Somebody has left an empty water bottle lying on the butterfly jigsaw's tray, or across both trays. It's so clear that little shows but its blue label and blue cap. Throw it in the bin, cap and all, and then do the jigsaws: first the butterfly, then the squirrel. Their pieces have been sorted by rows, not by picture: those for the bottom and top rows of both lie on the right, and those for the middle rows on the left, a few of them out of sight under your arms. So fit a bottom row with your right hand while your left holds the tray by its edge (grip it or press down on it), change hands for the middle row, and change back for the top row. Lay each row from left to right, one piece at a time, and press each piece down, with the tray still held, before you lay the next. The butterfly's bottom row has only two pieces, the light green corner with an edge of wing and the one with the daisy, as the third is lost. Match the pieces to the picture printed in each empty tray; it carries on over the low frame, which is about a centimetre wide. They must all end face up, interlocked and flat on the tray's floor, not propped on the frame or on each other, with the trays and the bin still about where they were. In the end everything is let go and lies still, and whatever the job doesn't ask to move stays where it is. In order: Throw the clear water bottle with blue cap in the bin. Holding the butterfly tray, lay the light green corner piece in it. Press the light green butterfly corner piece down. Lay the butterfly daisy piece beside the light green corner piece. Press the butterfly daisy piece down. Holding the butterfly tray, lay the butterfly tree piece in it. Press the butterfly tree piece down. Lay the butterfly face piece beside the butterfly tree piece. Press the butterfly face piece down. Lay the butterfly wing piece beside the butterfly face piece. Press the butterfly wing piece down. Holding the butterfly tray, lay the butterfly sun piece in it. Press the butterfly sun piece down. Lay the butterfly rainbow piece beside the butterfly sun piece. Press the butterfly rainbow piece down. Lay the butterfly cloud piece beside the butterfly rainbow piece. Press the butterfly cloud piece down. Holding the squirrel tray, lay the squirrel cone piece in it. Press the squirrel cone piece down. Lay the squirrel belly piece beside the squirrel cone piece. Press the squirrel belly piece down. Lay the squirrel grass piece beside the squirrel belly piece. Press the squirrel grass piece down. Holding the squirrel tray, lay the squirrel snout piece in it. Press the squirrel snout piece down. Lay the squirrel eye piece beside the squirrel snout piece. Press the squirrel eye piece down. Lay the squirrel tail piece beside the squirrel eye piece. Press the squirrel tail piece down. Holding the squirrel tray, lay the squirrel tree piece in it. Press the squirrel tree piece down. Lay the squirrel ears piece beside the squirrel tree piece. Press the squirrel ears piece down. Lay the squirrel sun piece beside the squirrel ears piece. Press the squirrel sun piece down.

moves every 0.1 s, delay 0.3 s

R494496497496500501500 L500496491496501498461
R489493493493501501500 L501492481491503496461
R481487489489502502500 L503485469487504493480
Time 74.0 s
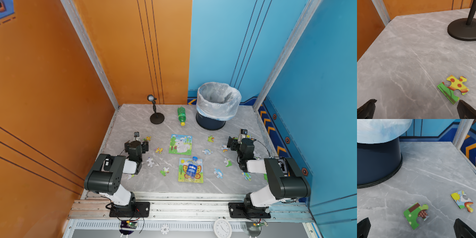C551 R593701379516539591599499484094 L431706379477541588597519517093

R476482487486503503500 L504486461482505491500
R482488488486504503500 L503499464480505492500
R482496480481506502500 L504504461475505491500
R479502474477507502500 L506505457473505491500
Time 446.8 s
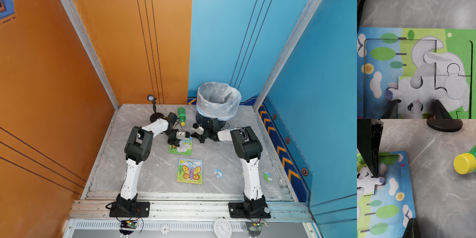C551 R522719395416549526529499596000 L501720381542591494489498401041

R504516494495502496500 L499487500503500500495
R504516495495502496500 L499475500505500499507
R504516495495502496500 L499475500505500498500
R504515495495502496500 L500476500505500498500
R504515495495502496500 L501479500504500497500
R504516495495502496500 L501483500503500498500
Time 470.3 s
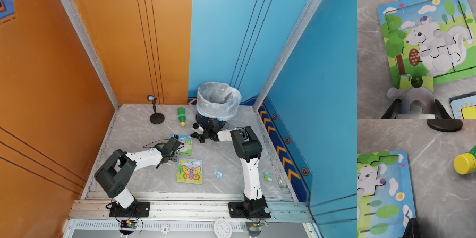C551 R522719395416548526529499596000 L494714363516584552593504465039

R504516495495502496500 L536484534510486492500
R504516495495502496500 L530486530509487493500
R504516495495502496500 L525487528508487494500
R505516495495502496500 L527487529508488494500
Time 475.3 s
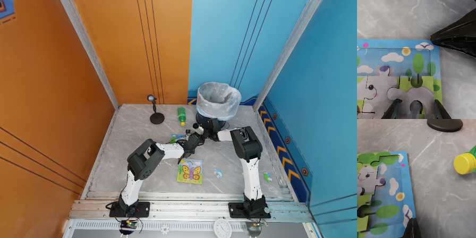C551 R522719395416548526529499596000 L514719377509576564599498488039

R504516495495502496500
R504516495495502496500
R505516495495502496500
R505516495495502496500
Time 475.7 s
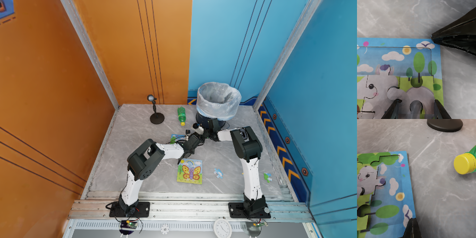C551 R522719395416548526529499596000 L514719377509576564599498488039

R504516495495502496500
R504516495495502496500 L500501500499500500514
R505515495495502496500 L500501500499500500507
R505516495495502496500
R504516495495502496500
R504516495495502496500
R504516495495502496500
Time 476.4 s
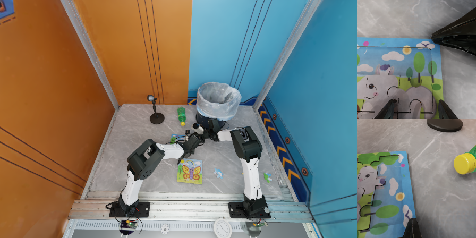C551 R522719395416548526529499596000 L514719377509576564599498488047

R505516495495502496500
R504516495495502496500 L501493500496500501500
R504516495495502496500 L501485500492500502500
R505515495495502496500 L500481503485500502500
R505516495495502496500 L496482505479500502500
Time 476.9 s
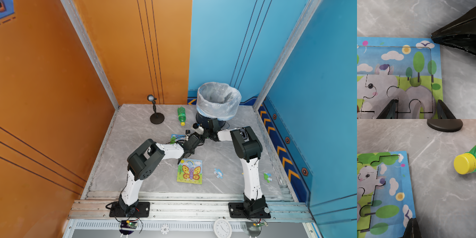C551 R522719395416548526529499596000 L514720377509577563599498488047

R504516495495502496500 L488494503474500504500
R504516494495502496500 L483508497470501506500
R505516495495502496500 L482517490467502508500
R505516495495502496500 L484516488466503508500
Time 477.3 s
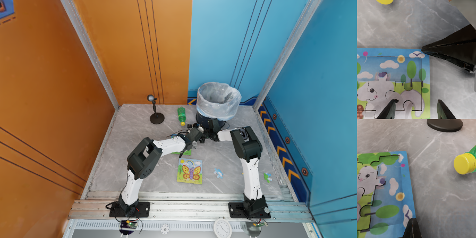C551 R522719395416548526529499596000 L516710382510584554599495489047

R504516495495502496500 L487514486474504506495
R504516495495502496500 L488513483483504505495
R504516495495502496500 L489514480489504504494
R505516495495502496500 L494513487493503503494
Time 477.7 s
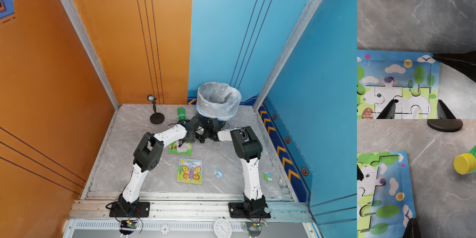C551 R522719395416548526529499596000 L514713385506595530600496492044

R505516495495502496500 L495514490495503503494
R505516495495502496500 L496514492496503503494
R504516495495502496500 L495515493496503503494
R504515495495502496500 L496515494497502503494
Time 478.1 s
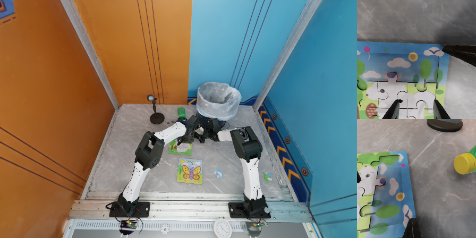C551 R522719395416548526529499596000 L512715382505597524600497491036

R505516495495502496500 L496514494497502502494
R505516495495502496500 L497514495498502502494
R504516495495502496500 L497513496498502502494
R504516495495502496500 L498511497498502502494
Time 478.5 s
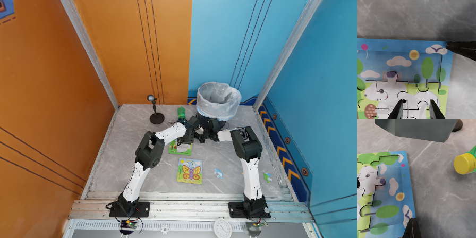C551 R522719395416548526529499596000 L511717381504597522600498491027

R505516495495502496500 L498511497498502502494
R505516495495502496500 L498511497498502502494
R505516495495502496500 L498510497498502501494
R504516495495502496500 L498510497498502501494
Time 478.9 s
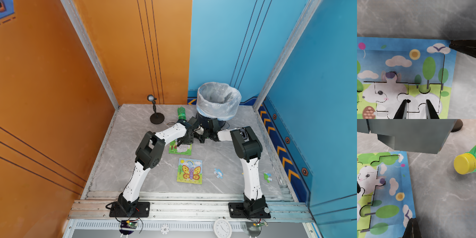C551 R522719395416548526529499596000 L511718381504597522600498491019

R504516495495502496500 L497510496498502502495
R505516495495502496500 L497510496498502502495
R505516495495502496500 L497511495498502502495
R504516495495502496500 L496513495497502503495
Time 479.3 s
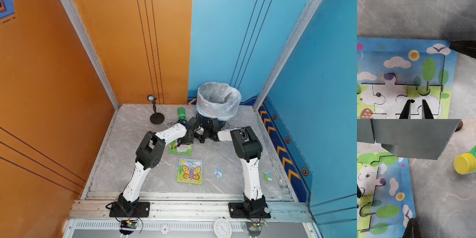C551 R522719395416548526529499596000 L511719381505597522600497491010

R504516495495502496500 L496515496497502503500
R505516495495502496500 L496516497496502503500
R505516495495502496500 L497514498497502503500
R504516495495502496500 L497514497497502503500
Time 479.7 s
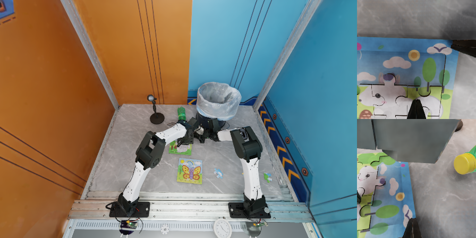C551 R522719395416548526529499596000 L511720381504598521600498491000

R505515495495502496500 L497516496496502503500
R505516495495502496500 L497516496496502503500
R504516495495502496500 L497515496496502503500
R504516495495502496500 L497515496496503503500
R505516495495502496500 L497515496497503503500
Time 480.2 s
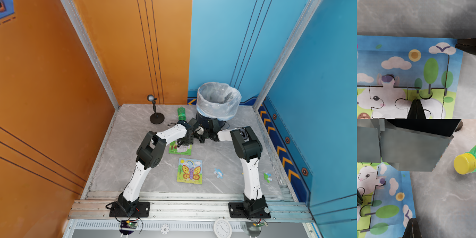C551 R522719395416548526529499596000 L511721381504598521600498491000

R505516495495502496500 L497515496497502503500
R505516495495502496500 L497515496497501503500
R504516495495502496500 L497515496497501502500
R505516495495502496500 L497515496497501502500
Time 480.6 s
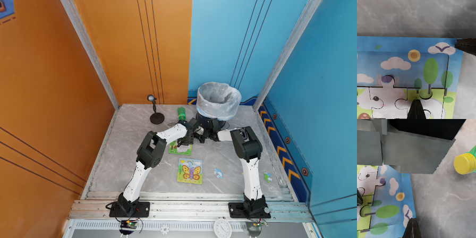C551 R522719395416548526529499596000 L511721381503598520599499489000

R504515495495502496500 L497515496497501502500
R504516495495502496500 L497515496497501502500
R505516495495502496500 L497515496497501502500
R505516495495502496500 L497515496497501502500
R504515495495502496500 L497515496497501502500
R505516495495502496500 L497515496497501502500
R505516495495502496500 L497515496497501502500
R504516495495502496500 L499507498498500501500
R504516495495502496500 L500498500500500500500
R505516495495502496500 L500498498
R505516495495502496500 L500499496
R504516495495502496500 L499499494
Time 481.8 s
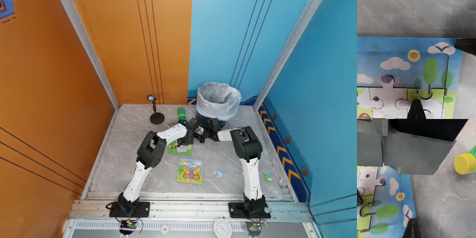C551 R522719395416548526529499596000 L511721381503598520599499489000

R504516495495502496500 L498499492
R504516495495502496500 L497499493
R505516495495502496500 L496498494
R505516495495502496500 L496498494
R504515495495502496500 L496498494
R504516495495502496500 L496498494
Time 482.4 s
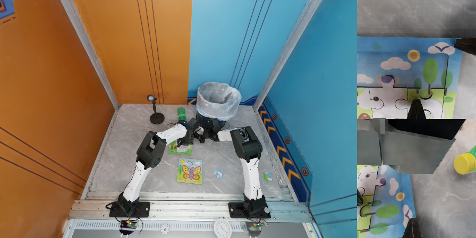C551 R522719395416548526529499596000 L511721381504598521599499489000

R505516495495502496500 L496497494
R505516495495502496500 L496497494
R504516495495502496500 L496497494
R504516495495502496500 L497497494
R505516495495502496500 L498497496
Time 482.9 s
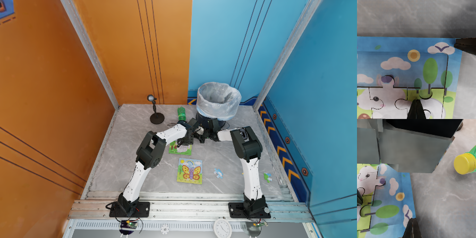C551 R522719395416548526529499596000 L511721381504598521599498489000

R504516495495502496500 L498497496
R505516495495502496500 L498497497
R505516495495502496500 L499498498
R504516495495502496500 L500498499
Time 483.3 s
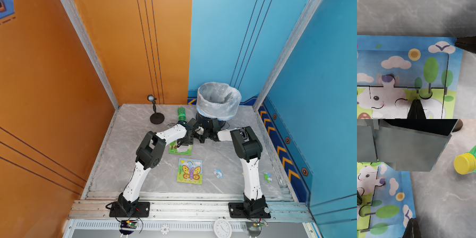C551 R522719395416548526529499596000 L511721380504598521599498490000

R504516495495502496500 L500498501
R505516495495502496500 L501497502
R505516495495502496500 L501497502
R504516495495502496500 L501497502
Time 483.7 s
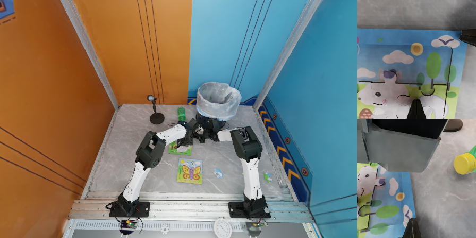C551 R522719395416548526529499596000 L510721379503598520599499490000

R504516495495502496500 L501498502
R505516495495502496500 L501498503
R504516495495502496500 L501498503
R504516495495502496500 L501498502
R504516495495502496500 L502498503
R505516495495502496500 L504484505504500497500
R505516495495502496500 L506470507506500495500
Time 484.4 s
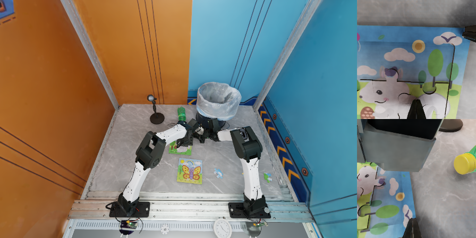C551 R522719395416548526529499596000 L510721379502598519599500490000

R505516495495502496500 L507467508507500495500
R504516495495502496500 L507469509507500495500
R504516495495502496500 L498481509504500497500
R505516495495502496500 L489490509
R504516495495502496500 L481494509501500500500
R504516495495502496500 L477495509500501500500
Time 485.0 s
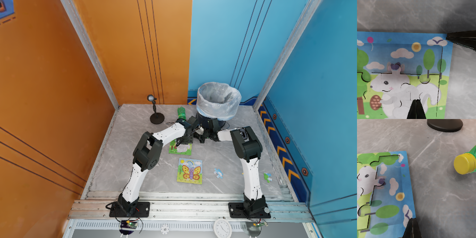C551 R522719395416548526529499596000 L510713379505597523599497490000

R505516495495502496500 L476495511
R505516495495502496500 L476496510500503500500
R504515495495502496500 L478497508499503500500
R504516495495502496500 L479496509500504500500
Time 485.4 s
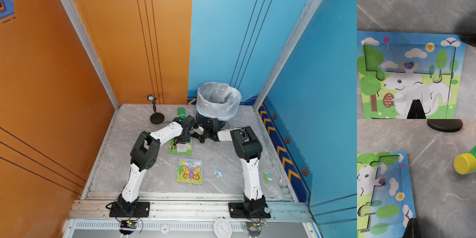C551 R522719395416548526529499596000 L503713380503598522600498491000

R504516495495502496500 L486503506500503499500
R505516495495502496500 L494508504501503499500
R504515495495502496500 L501510505502503498500
R505516495495502496500 L505510508503503497500
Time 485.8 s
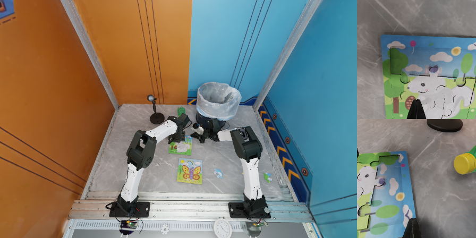C551 R522719395416548526529499596000 L495714382501598519600500491000

R505516495495502496500 L506509509503503497500
R505516495495502496500 L507509509503502497500
R505516495495502496500 L506509509503502498500
R505516495495502496500 L505510508502502498500
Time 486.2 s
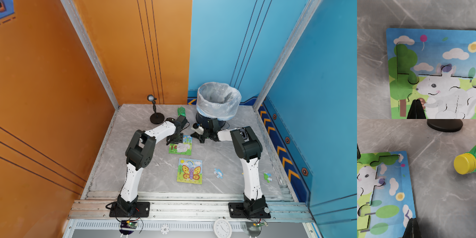C551 R522719395416548526529499596000 L494717381501598518599501490000

R504516495495502496500 L505511507502502498500
R504516495495502496500 L504512507
R505516495495502496500 L504512506
R505515495495502496500 L505511507
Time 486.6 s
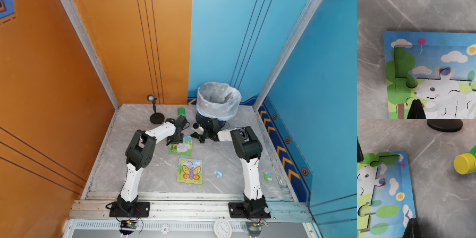C551 R522719395416548526529499596000 L495718381502598519599500490000

R505516495495502496500 L505511507
R505516495495502496500 L504511506
R505516495495502496500 L503513505
R505516495495502496500 L503514503499502500500
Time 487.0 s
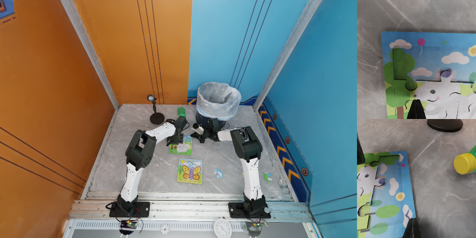C551 R522719395416548526529499596000 L495718382502598520599500490000

R505516495495502496500 L502515503
R504516495495502496500 L502517502498502500500
R504516495495502496500 L502518502
R505516495495502496500 L502520501497502501500
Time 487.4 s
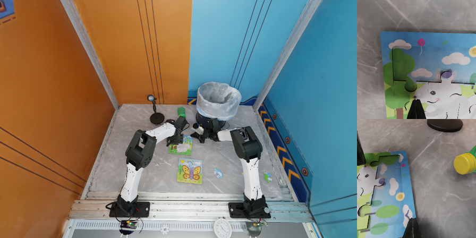C551 R522719395416548526529499596000 L495719381502598520599500490000

R505516495495502496500 L501522501497502501500
R505516495495502496500 L501520501497502501500
R505516495495502496500 L502517502
R504516495495502496500 L502516502
R504516495495502496500 L502516502
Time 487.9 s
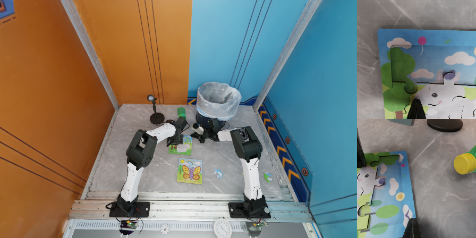C551 R522719395416548526529499596000 L494721381502598519599500490000

R505515495495502496500 L502516502
R505516495495502496500 L502516502
R504516495495502496500 L502515502
R504516495495502496500 L501515502
R505516495495502496500 L501515502
R504516495495502496500 L501515502
R504515495495502496500 L501515502
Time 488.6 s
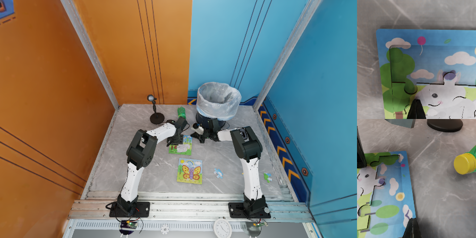C551 R522719395416548526529499596000 L495721381502598518599501489000

R505516495495502496500 L501515502
R505516495495502496500 L501515502
R504516495495502496500 L501515502
R505516495495502496500 L501515502
R505516495495502496500 L501515502
R505516495495502496500 L500507501
R504516495495502496500 L500499499500500500500
R504516495495502496500 L500499497
R505516495495502496500 L500499495
R505516495495502496500 L499499493
R505516495495502496500 L498499492
R504516495495502496500 L497499492
R504516495495502496500 L497499492
R505516495495502496500 L497499492
R505516495495502496500 L497499493
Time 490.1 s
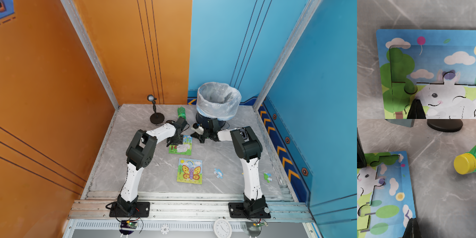C551 R522719395416548526529499596000 L495721381502598520599500488000

R504515495495502496500 L497498492
R504516495495502496500 L497498493
R505516495495502496500 L498498494
R505516495495502496500 L499498496
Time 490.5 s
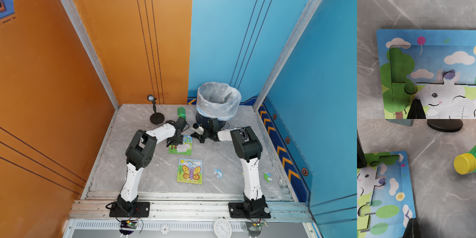C551 R522719395416548526529499596000 L494721381503598520599500488000

R505516495495502496500 L500498498
R505516495495502496500 L500498499
R504515495495502496500 L500498500
R504516495495502496500 L501498501
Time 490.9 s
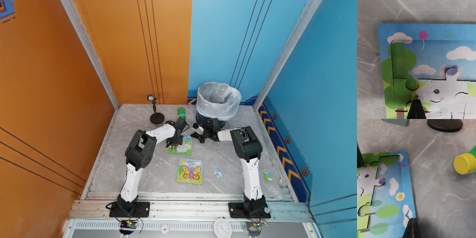C551 R522719395416548526529499596000 L494721380502598519599500489000

R504516495495502496500 L501498502
R505516495495502496500 L501498502
R505516495495502496500 L501498502
R505516495495502496500 L501498502
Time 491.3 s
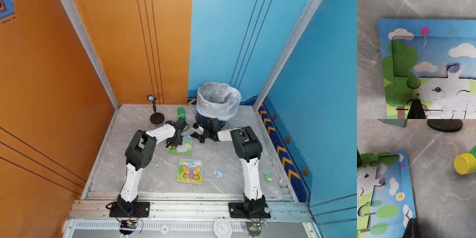C551 R522719395416548526529499596000 L494721379501598518599501489000

R505516495495502496500 L501498502
R504516495495502496500 L501498502
R504516495495502496500 L501498502
R505516495495502496500 L501498502
R505516495495502496500 L501498502
R504516495495502496500 L504483506504500497500
R504516495495502496500 L506467510508500495500
R504516495495502496500 L507464511509500495500
R505516495495502496500 L507467511509500495500
R505516495495502496500 L505478510506503497500
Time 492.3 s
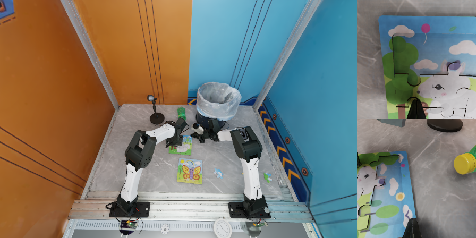C551 R522719395416548526529499596000 L494719379502598518599500489000

R504516495495502496500 L504487510504507498500
R504516495495502496500 L503488511504514499500
R505516495495502496500 L503486513505520499500
R505516495495502496500 L503484515506525498525
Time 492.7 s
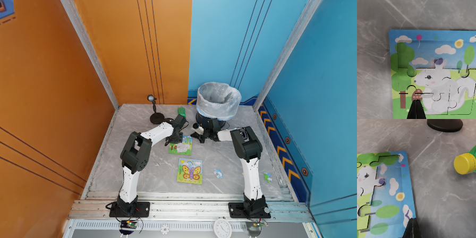C551 R522719395416548526529499596000 L494712379506597523599497488000

R504516495495502496500 L501483518507528497525
R504516495495502496500 L501484520508529497515
R505516495495502496500 L503485520508531497500
R505516495495502496500 L505486519509532496500
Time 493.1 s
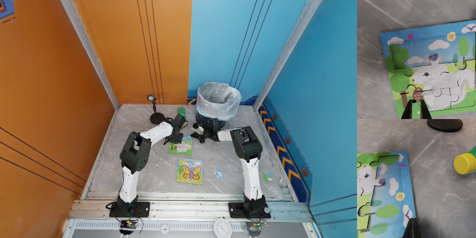C551 R522719395416548526529499596000 L494711380510597521595497469024

R504516495495502496500 L506486520509532495500
R504516495495502496500 L506486521509532495500
R505515495495502496500 L506486522510532494500
R504516495495502496500 L506488521509533494500
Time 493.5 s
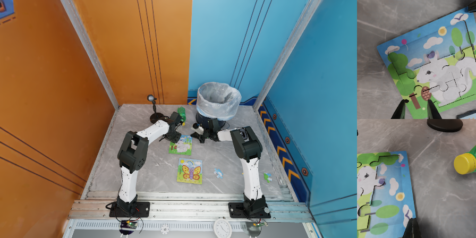C551 R522719395416548526529499596000 L493710381517597518583496444024

R505516495495502496500 L506492519508533495500
R505515495495502496500 L505495518507533495500
R505516495495502496500 L505501516505533496500
R505516495495502496500 L503508513503533496500
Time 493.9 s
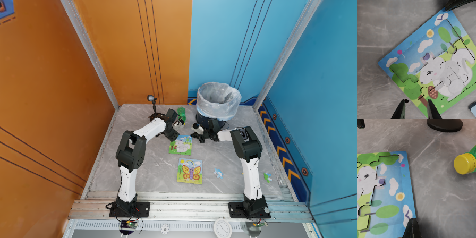C551 R522719395416548526529499596000 L492706385526595517564497423024

R504516495495502496500 L502511511502533496500
R504516495495502496500 L502510510502533496500
R505516495495502496500 L502509509502533495500
R505516495495502496500 L502509509502533495500
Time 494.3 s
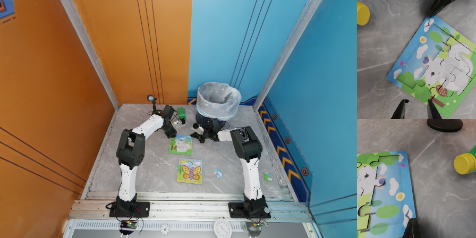C551 R522719395416548526529499596000 L492705388533594512539498408024

R505516495495502496500 L501511507502533495500
R505516495495502496500 L501512506501530495500
R505516495495502496500 L501513504500526495500
R505516495495502496500 L502518502499518496500
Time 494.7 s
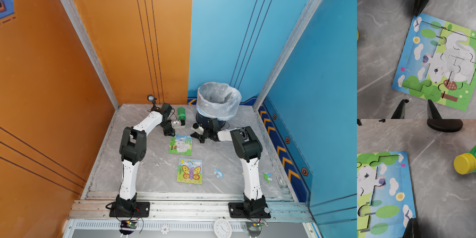C551 R522719395416548526529499596000 L492706391537593504515499401024

R505516495495502496500 L502522500499512496500
R505516495495502496500 L502521500499507496500
R505516495495502496500 L502523501499505497500
R504516495495502496500 L502524503499503497500
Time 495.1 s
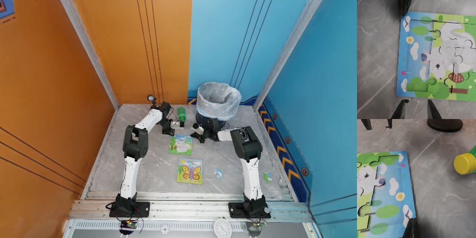C551 R522719395416548526529499596000 L492709392539592497492500400024

R505516495495502496500 L502523504499502497500
R505516495495502496500 L502524504499502497500
R505516495495502496500 L502524504499502497500
R504516495495502496500 L502522504499502497500
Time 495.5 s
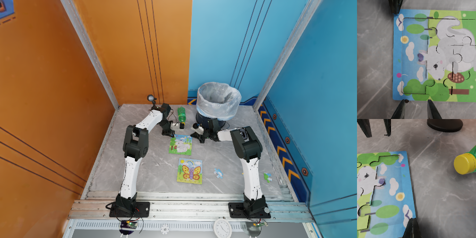C551 R522719395416548526529499596000 L492711391539592496490500401024

R505516495495502496500 L502522504499502497500
R505516495495502496500 L502522503499501497500
R505516495495502496500 L502520503498501497500
R504516495495502496500 L502518503498501497500
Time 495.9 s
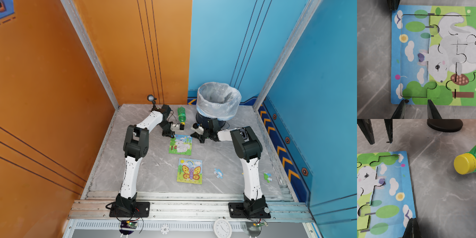C551 R522719395416548526529499596000 L492713391539592496489500401024

R505516495495502496500 L502515504499501497500
R505516495495502496500 L502513504499501497500
R504516495495502496500 L502513504499501497500
R504516495495502496500 L502513503499501497500
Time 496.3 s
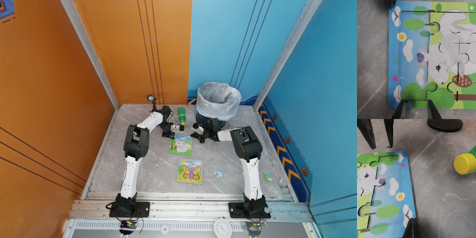C551 R522719395416548526529499596000 L492715391539592495489499401024

R505516495495502496500 L501511503499501497500
R505516495495502496500 L501507502
R504516495495502496500 L501502501
R505516495495502496500
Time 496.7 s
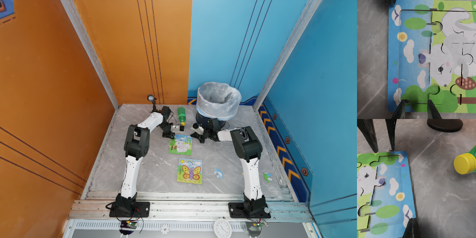C551 R522719395416548526529499596000 L492718392541591494489498401024

R505516495495502496500
R505516495495502496500
R504516495495502496500
R505516495495502496500 L500502500
